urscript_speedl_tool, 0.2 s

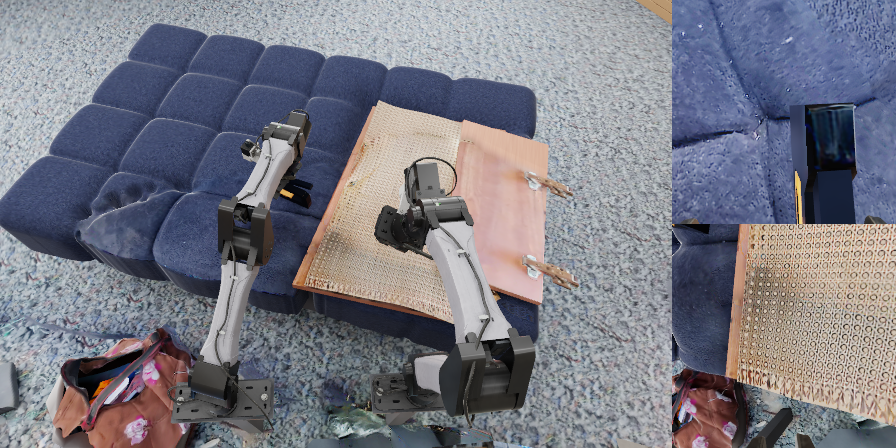R 114 750 443, -31 88 36, 90 40 -19, 15. L -156 881 688, -33 91 25, 50 -6 87, 79. Camera 963, 1 85 53, 100 -1 0

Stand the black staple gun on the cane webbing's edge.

speedl(in_tool([0.000, 0.000, 0.000, 0.00, 0.00, 0.00]), a=5) # right
rq_move(213) # right
speedl(in_tool([0.016, 0.019, 0.062, -0.06, -0.04, -0.02]), a=5) # left
rq_move(33) # left
